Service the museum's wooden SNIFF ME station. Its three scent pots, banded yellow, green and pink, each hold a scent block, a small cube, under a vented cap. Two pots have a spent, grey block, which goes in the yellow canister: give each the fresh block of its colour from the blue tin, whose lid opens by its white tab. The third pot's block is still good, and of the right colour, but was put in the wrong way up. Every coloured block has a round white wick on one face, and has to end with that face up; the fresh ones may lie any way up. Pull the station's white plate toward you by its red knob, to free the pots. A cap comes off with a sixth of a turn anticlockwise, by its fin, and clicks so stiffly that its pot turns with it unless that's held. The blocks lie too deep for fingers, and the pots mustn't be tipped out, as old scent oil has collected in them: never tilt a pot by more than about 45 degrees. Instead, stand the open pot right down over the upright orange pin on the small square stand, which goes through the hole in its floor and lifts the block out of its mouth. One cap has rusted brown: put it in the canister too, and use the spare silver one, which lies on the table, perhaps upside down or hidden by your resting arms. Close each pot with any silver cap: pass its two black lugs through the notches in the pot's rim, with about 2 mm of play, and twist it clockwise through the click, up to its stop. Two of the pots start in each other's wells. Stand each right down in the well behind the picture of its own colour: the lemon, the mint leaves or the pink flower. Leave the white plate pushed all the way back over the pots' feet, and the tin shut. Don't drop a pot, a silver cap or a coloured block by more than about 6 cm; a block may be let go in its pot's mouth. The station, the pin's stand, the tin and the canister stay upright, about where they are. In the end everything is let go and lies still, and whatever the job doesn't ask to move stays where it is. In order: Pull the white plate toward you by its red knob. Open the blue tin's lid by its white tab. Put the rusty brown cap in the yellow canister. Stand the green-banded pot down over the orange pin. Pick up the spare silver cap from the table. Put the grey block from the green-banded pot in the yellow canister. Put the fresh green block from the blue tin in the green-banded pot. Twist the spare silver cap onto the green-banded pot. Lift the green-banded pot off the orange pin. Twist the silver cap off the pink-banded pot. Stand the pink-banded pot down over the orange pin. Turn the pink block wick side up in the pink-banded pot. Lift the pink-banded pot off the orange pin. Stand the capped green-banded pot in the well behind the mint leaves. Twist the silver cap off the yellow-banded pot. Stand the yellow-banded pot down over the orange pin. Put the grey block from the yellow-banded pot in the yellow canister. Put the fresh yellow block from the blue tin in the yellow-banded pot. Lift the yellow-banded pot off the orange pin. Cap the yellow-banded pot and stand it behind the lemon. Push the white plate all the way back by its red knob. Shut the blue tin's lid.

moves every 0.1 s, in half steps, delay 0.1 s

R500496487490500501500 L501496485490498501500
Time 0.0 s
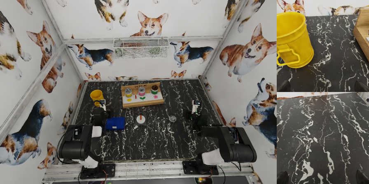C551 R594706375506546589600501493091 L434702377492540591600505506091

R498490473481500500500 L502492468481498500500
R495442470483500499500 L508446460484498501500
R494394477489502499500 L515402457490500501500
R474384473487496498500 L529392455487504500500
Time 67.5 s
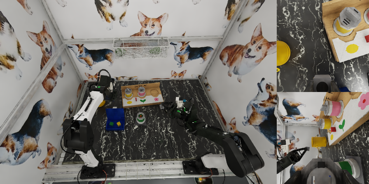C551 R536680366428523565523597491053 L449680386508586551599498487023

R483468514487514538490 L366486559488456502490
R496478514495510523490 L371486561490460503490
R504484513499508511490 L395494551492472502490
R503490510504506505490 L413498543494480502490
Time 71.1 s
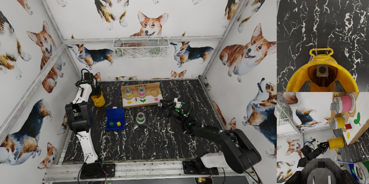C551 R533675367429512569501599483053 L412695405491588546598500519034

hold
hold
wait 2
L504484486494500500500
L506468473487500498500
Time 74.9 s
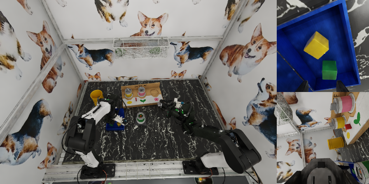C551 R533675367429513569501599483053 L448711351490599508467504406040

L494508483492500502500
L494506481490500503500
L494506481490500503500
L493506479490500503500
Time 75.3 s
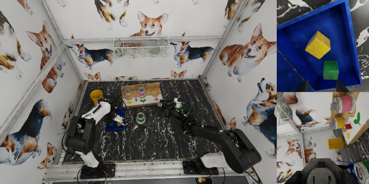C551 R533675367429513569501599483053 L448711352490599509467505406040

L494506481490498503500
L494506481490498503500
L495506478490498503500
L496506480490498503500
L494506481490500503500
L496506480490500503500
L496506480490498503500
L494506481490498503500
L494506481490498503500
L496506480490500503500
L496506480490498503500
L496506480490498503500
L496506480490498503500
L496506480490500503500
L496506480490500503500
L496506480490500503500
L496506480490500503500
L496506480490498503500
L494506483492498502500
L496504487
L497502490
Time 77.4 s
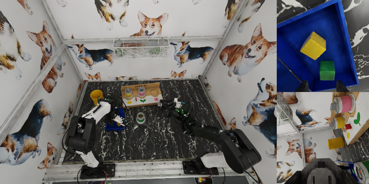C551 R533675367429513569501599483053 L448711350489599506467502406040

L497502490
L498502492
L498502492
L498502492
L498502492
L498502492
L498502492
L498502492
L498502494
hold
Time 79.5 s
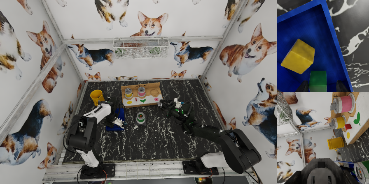C551 R533675367429513569501599483053 L447717347488599503468499405040

L502510512
L502502514
L502502512
L502500512504502499471
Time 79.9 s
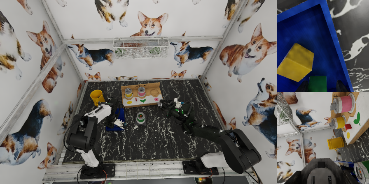C551 R533675367429513569501599483053 L447719347488599503468499405040

L501500510502502499471
L501500510502502499485
L501500510502502499490
L501500510502502499490
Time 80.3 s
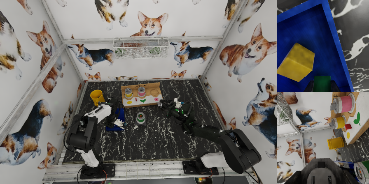C551 R533675367429513569501599483053 L447719347488599503468499405023

L501500510502502499490
L501500510
L501500510
L499478498498502501490
L497456484492502502490
L498426482492500501490
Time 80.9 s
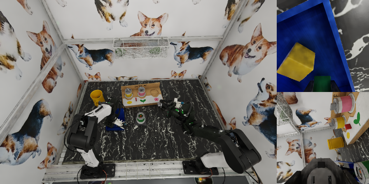C551 R533675367429513569501599483053 L447718348488599502467498406023

L502404480493500498490
L521388487501498483490
L539378491507496468490
L562404465500490443490
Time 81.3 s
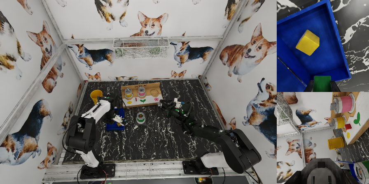C551 R533675367429513569501599483053 L449704349492600503468500405023

L577434439494484422490
L587460413488480405490
L595472404485480397490
L604470412488478392490
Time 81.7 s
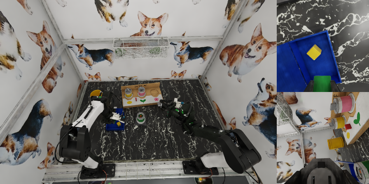C551 R533675367429513569501599483053 L457699340528596500479506402023

L609460427493476389490
L607456434494474386490
L604450439494472384490
L590466441500478397490
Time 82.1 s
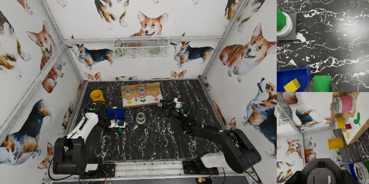C551 R533675367429513569501599483053 L467699328565576500494505400023

L577478445506486410490
L555508463510492434490
L537532479508496453490
L523534499507500470490
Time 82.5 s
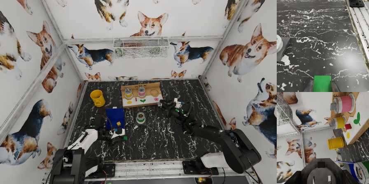C551 R533675367429513569501599483053 L476704317588548506506501400023

L515530508508502479490
L510516511511502484490
L509512508512502486490
L508510504511502488490
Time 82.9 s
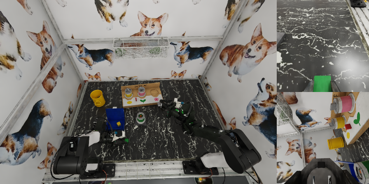C551 R533675367429513569501599483053 L477712317590543506508499400023

L506512504509502489490
L506512498505502490490
L504514494501502489490
L504502494503502489490
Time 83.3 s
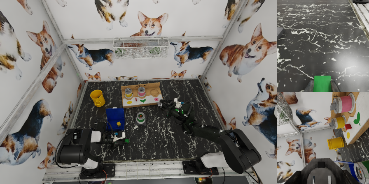C551 R533675367429513569501599483053 L478717318591540506507499400023

L504500494502502493490
L502500493
L502500493
L501500491
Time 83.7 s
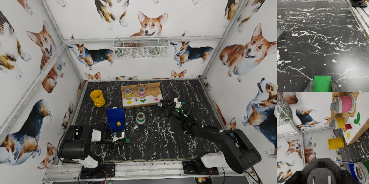C551 R533675367429513569501599483053 L478717318592538506507499400023

L501500491
L501500491
L501500491
L501500491
L501500491
L502500493
L502500493
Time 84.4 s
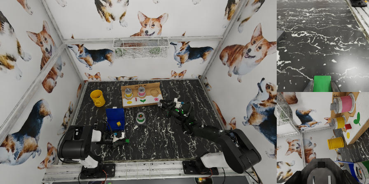C551 R533675367429513569501599483053 L478717318592538506507500400023

L501500496
hold
hold
L501500496
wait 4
L499500498498500501532
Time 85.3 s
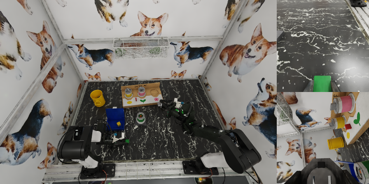C551 R533675367429513569501599483053 L478717317592537507507501400023

L500500500498500501532
L500498500500500500521
L501496502
L501496504
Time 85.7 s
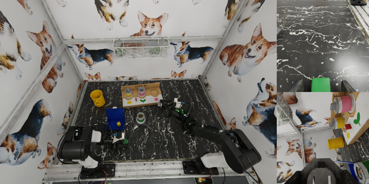C551 R533675367429513569501599483054 L478718317592539506507499400054

L502494506
L502492506
L502492506
L500478494492498501500
L497462484480498504500
L493448492482494516508
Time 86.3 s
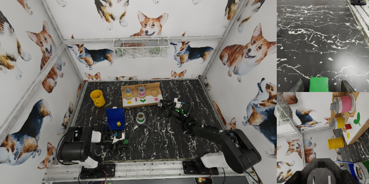C551 R533675367429513569501599483054 L477717316591540506507498400054

L489444506484492528508
L487460511488492552505
L486482509486494572500
L484502501484492585500
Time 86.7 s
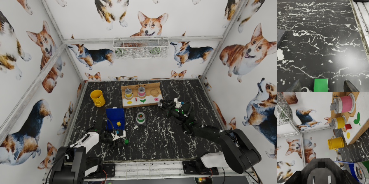C551 R533675367429513569501599483054 L477708316581559506508500400061

L475512502484488594500
L466512507489484600500
L463506514494482603500
L464500518498484604500
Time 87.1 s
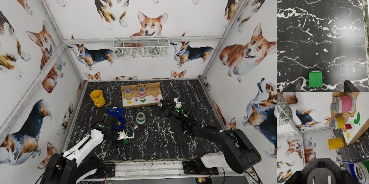C551 R533675367429513569501599483054 L477709314545589500505497400061

L466498519500484603500
L482498523504488596500
L499500528505492587500
L502512527507494565500
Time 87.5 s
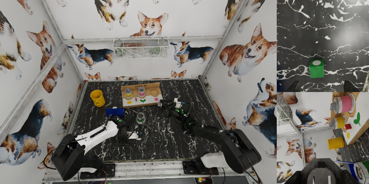C551 R533675367429513569501599483054 L477710315504600498504498400061

L501520523507494548500
L494526515507492529500
L501526515506494519500
L504526511505496509500
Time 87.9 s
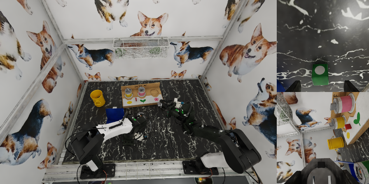C551 R533675367429513569501599483054 L476716316477597497505499400061

L505530509504496505500
L505522509
L504514507
L506508506
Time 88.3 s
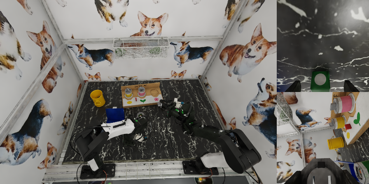C551 R533675367429513569501599483054 L476719317475597498506499400061

L506504506
L506504506
L506504504
L506504504
L506504504
L506504506
L506504506
L506504504
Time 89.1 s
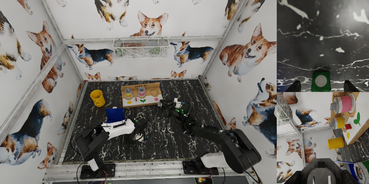C551 R533675367429513569501599483054 L476719317475597498506500400061

L506502504
L506502504
L504502505
L504502505
L504502505
L504502505
L504502505
L504502505
L503502503
L505500503
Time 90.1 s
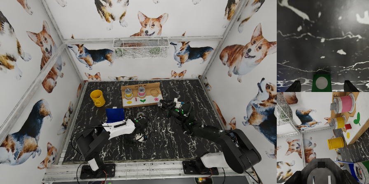C551 R533675367429513569501599483054 L476720317475597498507500400061

L505498503
L503498503
L503498503
L505498503
L505498503
L503498503
L505496503
L505496503
L505496503500500500460
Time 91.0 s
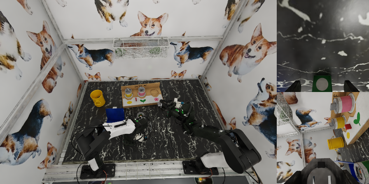C551 R533675367429513569501599483054 L476720317474597498507500400061

L505496503500500500460
L505496503500500500469
L505496503501500497488
L505496503501500497489
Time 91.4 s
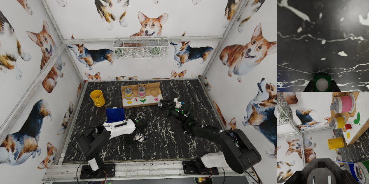C551 R533675367429513569501599483054 L476720317474597498507500400023

L505496503501500497490
L505496503
L505496503
L505496503
L505496503
L505496503
L503496501
hold
L491472492497500503490
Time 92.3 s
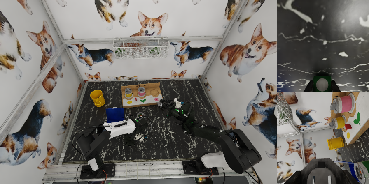C551 R533675367429513569501599483054 L477720317474597498507500400023

L482446485492502509490
L480420483492502509490
L477404480492502509490
L496398487495502497490
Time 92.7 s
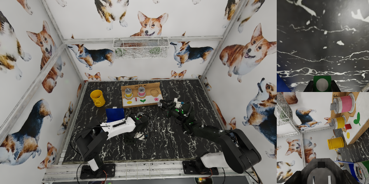C551 R533675367429513569501599483054 L477713318474597498507500400023

L515396495498504488490
L540404525506500460490
L554412550513496437490
L556432568516490419490
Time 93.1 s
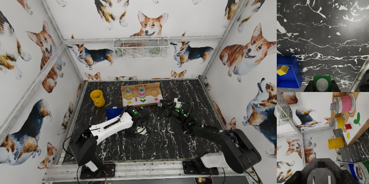C551 R533675367429513569501599483054 L482697321486599502508504400023

L561446585520486407490
L568458592524488400490
L570468591526488399490
L571468595528490400490
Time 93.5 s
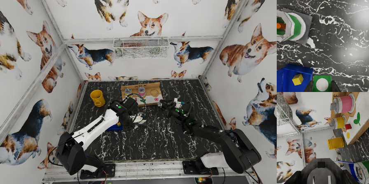C551 R533675367429513569501599483054 L486690333526596513524507403023

L574458598533490401490
L571452595535492407490
L565444588534492411490
L558440580536494417490
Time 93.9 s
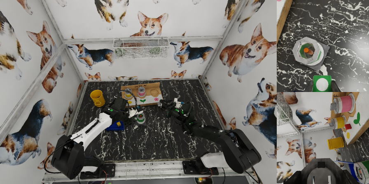C551 R533675367429513569501599483054 L492690346559576527537504407023

L551438574536494423490
L543456562531496435490
L534474552528498445490
L522494535522500459490
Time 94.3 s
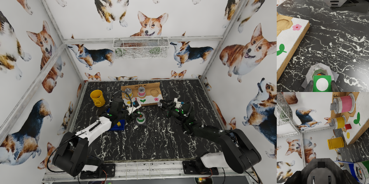C551 R533675367429513569501599483054 L498688355577551538544501410023

L513506521519500469490
L507508508514502479490
L502512499512502486490
L500502500511502490490
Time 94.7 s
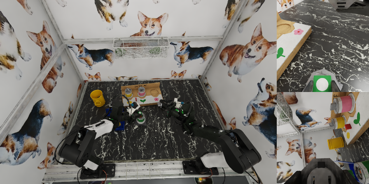C551 R533675367429513569501599483054 L500693357581541541546498411023

L500496500510502492490
L501490502508504493490
L498492501508504493490
L500494500506504494490
